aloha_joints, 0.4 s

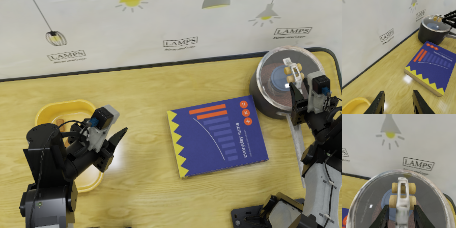R joints -40 64 22 16 -44 -22, 305 -336 151, 94 10 -32, 12 -99 5, 35. L joints -2 51 49 -39 40 28, 251 113 244, 56 -66 -51, -76 -65 1, 40. Camera 59 24 1056, 24 -4 -97, -16 -99 0
[-0.038, 0.894, 0.859, -0.683, 0.690, 0.493, 0.43, -0.706, 1.117, 0.382, 0.275, -0.761, -0.377, 0.38]

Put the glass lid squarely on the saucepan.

[-0.038, 0.894, 0.859, -0.683, 0.690, 0.493, 0.43, -0.770, 0.950, 0.499, -0.014, -0.801, -0.424, 0.39]
